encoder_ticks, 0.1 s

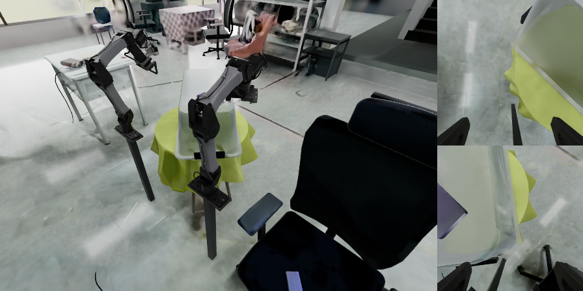R joints 3 84 108 -84 -20 -29, 307 -278 326, 43 36 -82, 60 -80 -3, 92. L joints 11 76 98 -84 7 10, 276 388 308, 49 -2 -87, -1 -100 1, 92. Camera -433 -795 820, 57 50 -65, 66 -75 0
2077,3008,3276,1087,1824,1716,92,2178,2910,3168,1097,2130,2163,92

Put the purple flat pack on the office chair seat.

2134,3053,3323,1073,1741,1625,92,2178,2910,3168,1097,2130,2163,92
